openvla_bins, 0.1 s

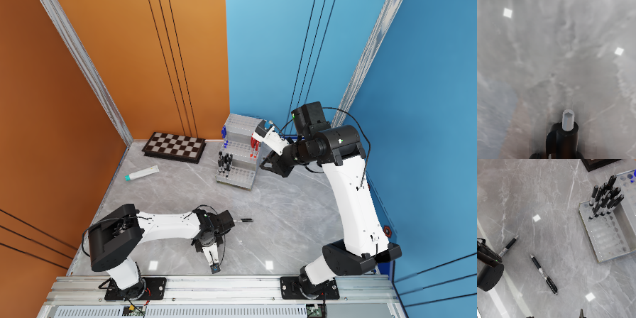R 82 12 619, -57 21 80, 56 -62 56, 27. L -113 346 839, -1 58 82, -95 25 -19, 21. Camera 878, 0 -65 -76

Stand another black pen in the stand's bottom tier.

128 128 128 128 128 128 74 128 128 128 128 128 128 10
